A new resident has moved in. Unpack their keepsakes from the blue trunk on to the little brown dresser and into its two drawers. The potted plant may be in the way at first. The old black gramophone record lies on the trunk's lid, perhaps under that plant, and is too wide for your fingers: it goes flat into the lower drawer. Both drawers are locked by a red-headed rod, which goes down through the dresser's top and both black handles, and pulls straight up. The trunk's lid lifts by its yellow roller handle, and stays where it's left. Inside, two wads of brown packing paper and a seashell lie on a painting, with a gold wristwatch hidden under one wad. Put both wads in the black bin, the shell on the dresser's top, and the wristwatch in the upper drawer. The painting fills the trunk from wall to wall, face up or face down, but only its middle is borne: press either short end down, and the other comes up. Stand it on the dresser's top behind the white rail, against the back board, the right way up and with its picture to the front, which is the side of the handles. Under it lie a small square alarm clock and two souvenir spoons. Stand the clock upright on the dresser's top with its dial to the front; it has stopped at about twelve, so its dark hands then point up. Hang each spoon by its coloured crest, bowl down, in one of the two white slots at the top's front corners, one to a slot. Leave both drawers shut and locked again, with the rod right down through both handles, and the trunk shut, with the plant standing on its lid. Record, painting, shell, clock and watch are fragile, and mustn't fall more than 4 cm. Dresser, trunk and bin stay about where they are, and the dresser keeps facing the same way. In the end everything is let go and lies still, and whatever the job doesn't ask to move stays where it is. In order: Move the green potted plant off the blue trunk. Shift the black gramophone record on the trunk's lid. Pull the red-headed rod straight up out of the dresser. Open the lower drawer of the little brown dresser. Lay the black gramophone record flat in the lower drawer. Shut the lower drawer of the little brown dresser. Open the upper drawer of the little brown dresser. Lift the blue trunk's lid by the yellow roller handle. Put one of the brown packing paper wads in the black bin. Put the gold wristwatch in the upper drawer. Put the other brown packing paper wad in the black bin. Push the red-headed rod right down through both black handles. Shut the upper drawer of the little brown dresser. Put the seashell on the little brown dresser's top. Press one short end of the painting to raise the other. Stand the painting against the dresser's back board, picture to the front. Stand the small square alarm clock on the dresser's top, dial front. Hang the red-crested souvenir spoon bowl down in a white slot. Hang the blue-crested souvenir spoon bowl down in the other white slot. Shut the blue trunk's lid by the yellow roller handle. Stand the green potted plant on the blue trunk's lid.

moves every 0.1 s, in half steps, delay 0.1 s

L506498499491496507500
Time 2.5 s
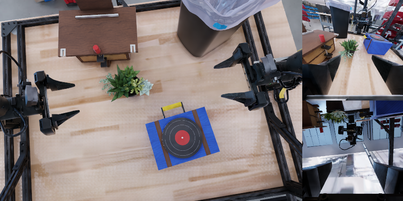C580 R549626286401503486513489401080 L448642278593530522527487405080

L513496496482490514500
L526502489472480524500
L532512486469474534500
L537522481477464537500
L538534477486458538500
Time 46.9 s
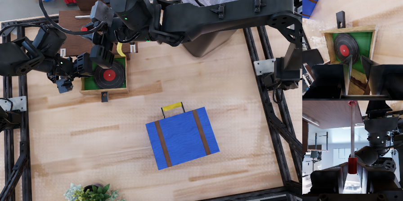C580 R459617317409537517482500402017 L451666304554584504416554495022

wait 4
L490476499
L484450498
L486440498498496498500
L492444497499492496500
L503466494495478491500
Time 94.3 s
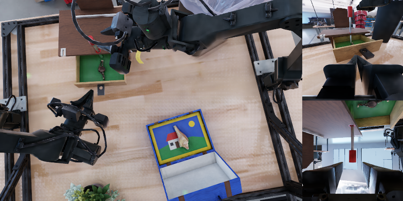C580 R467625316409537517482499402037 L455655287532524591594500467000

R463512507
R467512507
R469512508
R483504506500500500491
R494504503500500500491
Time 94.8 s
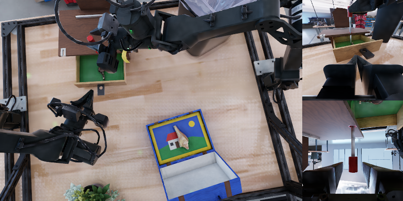C580 R459628317409537517482499402033 L455655287532524591594500467000

R500502500500500500482
R500502500500502500482
R500502500500500500485
R500500500500500500491
R500502502500500500493
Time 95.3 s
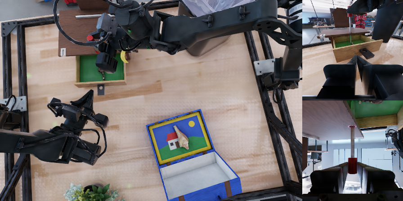C580 R459628317409537516482499402017 L455655287532524591594500467000

R500500502500500500493
hold
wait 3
R502474500 L497500506
R502452500 L499500510
R502442498 L498500512
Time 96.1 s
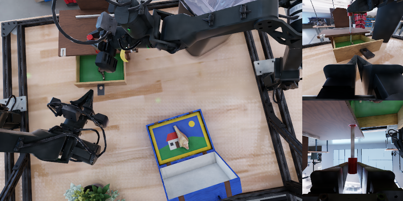C580 R459624318409537517482499402017 L455655288532525591594500467000

R503444496 L499500510
R500468498 L499500510
R500488498 L498502512
L498500514
L500500512
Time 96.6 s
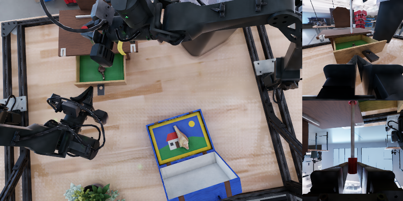C580 R459617318409537517482499402017 L454655291533525591594500466000

L500500514
L500500516
L497500524
L496500530
L497500534
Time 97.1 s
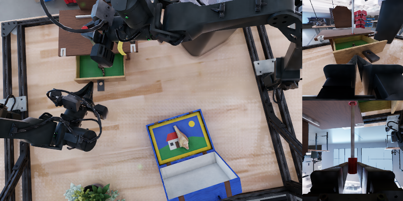C580 R459617318409537517482499402017 L454656296533525591594500466000

L497500536498500500500
L496498540
L496500542
L497500550
L496500556
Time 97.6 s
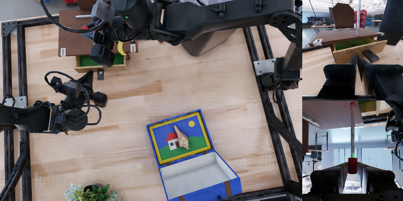C580 R459617318409537517482499402017 L454655306533525591594500466000

L496498560
L496498560
L498498542
L498502526
L500500516
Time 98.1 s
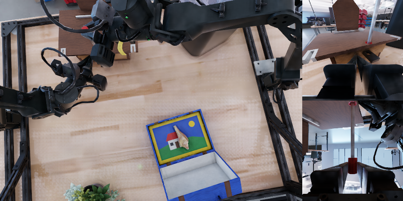C580 R459617318409537517482499402017 L453656318533526591594500466000

L500498516
L501498508
hold
hold
hold
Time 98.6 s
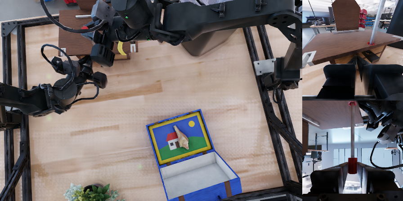C580 R459617318409537517482499402017 L453656319534526591594500465000

R498514500
R498524500
R500540500
R498546500
R498550500 L490496488
R498558500 L481494475
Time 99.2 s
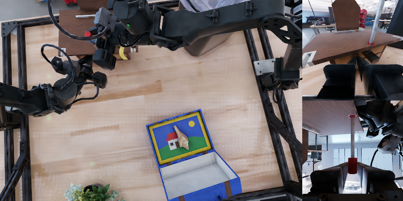C580 R459626318408537517482499402017 L452655319533525591594500465000

R500562500 L473492466
R498562500 L471490462
R498550500 L474492466
R500546500 L479496475
R500534502 L488498488
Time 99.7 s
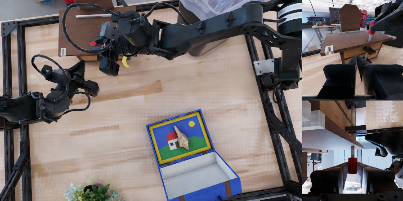C580 R459639318409537517482499402017 L446653311533525591594500466000

R500530500 L497500495
R500516498500500500518
R500506498500500500518
R500500500500500500513
hold
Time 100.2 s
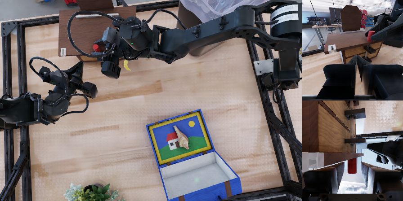C580 R459642317408537516482499402033 L446653311533525591594500466000

hold
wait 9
R525494493
R548486487500498500500
R558488464505484497500
R554498445509472493500
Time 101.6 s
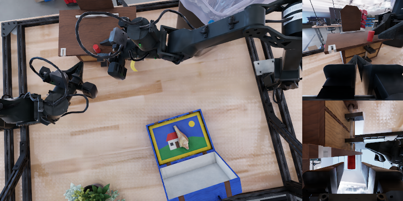C580 R466640315408537514485500401033 L446653311533525591594500466000

R551508422514456490505 L520498487493506489514
R549516410516444488505 L538498475487510478507
R554518405516436486506 L563496454475518464507
R561516408516434484500 L577494442466524455500
R569512415516432486505 L586490423458526452508
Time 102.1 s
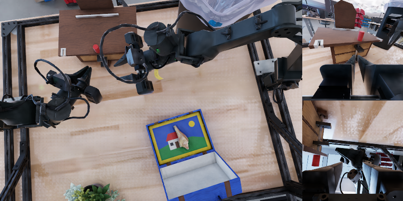C580 R480643293416548475533510406040 L457653302549530582587474458008

R572512417518432486500 L584488417454526451506
R576510422518432486505 L580484406450526455510
R577506428516432486500 L574482401447526458507
R578506434516432488505 L565480394443526464510
R579506438516432488500 L558478391440524467507
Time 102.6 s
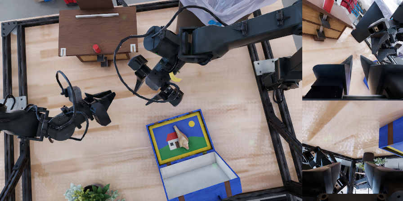C580 R499644275448561440581513443047 L476649279576537553559427465021

R577506440516432488500 L549476384437524473506
R577508442516432488500 L541470379435524477500
R572510446516432490500 L530470385438524481500
R568512449514434490500 L521474394443520488500
R557512454514438490500 L511478419458516494500
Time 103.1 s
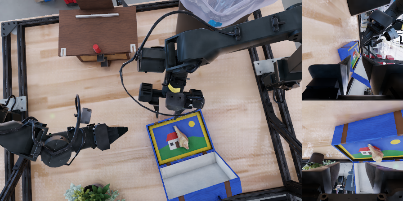C580 R518646260495572431600508501049 L485643250590541516541409501027

R550514459513444492500 L507480438468512496500
R535512469511456495500 L500492470484506498500
R523510477506468497500 L499496492494500499500
R510504489502484498500
R505502497
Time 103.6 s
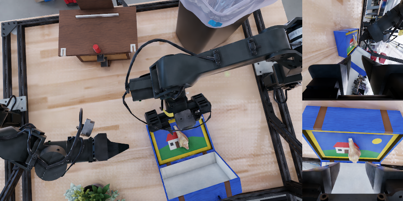C580 R526648253521576439593502535049 L486641242591541506540409512027

hold
hold
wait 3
R504514486
R508530475
R510536469
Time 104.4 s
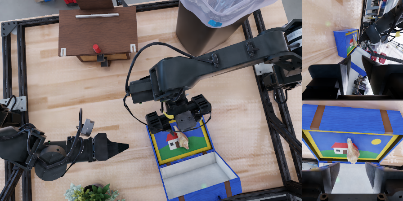C580 R527651251521576439594502535049 L486641242591541506540409512027

R508534473
R508532475
R508532473
R504518484500500500494
R501506496500500500494
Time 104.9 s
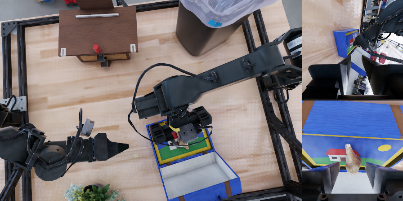C580 R529659244521576439594502535047 L486641242591541506540409512027

R498500502500502500489
R500500500500500500489
R500500500500500500489
R500500500500500500489
R500500500500500500489
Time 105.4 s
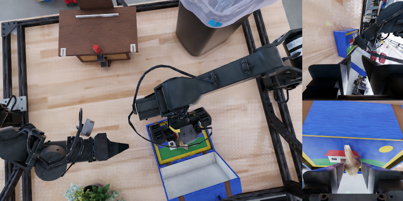C580 R529659245521576439594502535032 L486641242591541506540409512027

R500500500500500500494
R500500500500500500494
R500484500500500500494
R502468500500500498504
R500454500
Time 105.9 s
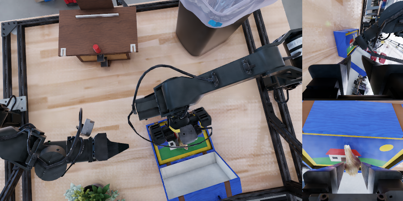C580 R529656245521576439594502535032 L486641242591541506540409512027

R502450500
R502456500
R502466500
R500482500
R500494500
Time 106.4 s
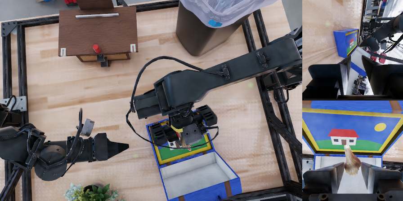C580 R529647245522576439594501535032 L486641242591541506540409512027

hold
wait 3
R487496520500514502500
R472492542500528500500
R453488572498546500500
R443486587498556500500
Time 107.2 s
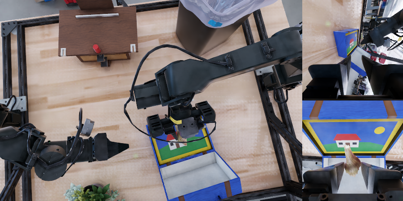C580 R524645252511576436598501519032 L486641242591541506540409512027

R433484600498566500500
R431482603498570500500
R430482607498570500500
R430482607498570500500
R430482607498570500500 L518508501
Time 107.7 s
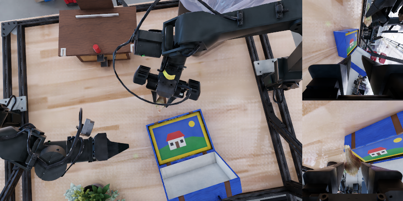C580 R507642278473576441592501460032 L486641242591541506540409512027

R430480609498570500500 L536518501
R432480610498570500500 L550518505
R430478611498570500500 L552518503
R432480610498570500500 L552518503
R432478612498570502500 L552520503
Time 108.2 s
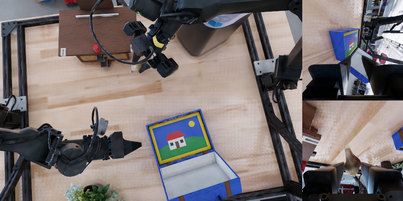C580 R490637305445576466552500414032 L497645243591541507540409512027

R432480610498570502500 L544518502
R432480612498572502500 L538514503
R439480602498566502500 L522508501
R447484591498558500500 L508502501
R460498567498542500500 L502500500
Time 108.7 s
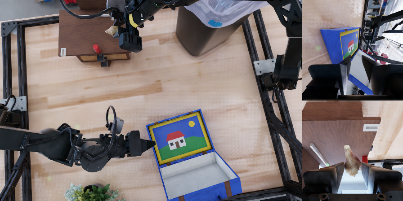C580 R474634331435576502497500400032 L504649244591542507541409512027

R473514547500530500500
R485532522500514500500
R495542509
R498538500
R498530500
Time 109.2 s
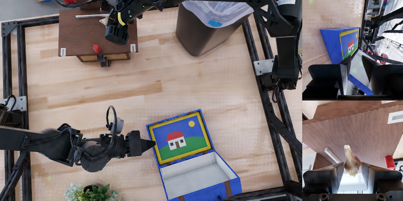C580 R471641337436577511483500401032 L504648244591541507540409512027

R498512500500500502515
R500504502500500500515
R500502500500500500511
hold
hold
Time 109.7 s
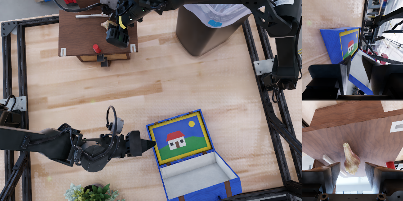C580 R470643337436576510483500401046 L505648244591541507541409512027

hold
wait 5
R510476497
R521454495
R531448484500496498500
R536458471501492496500
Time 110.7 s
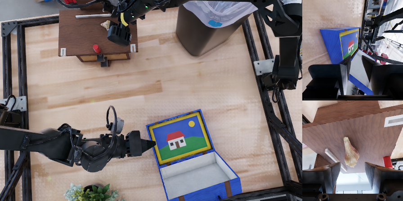C580 R474636336436576510484500401046 L505648244591541507541409512027

R550490448503486492494
R556514429503480490494
R567530411504474488489
R573530401504470486489
R577530396504470486489
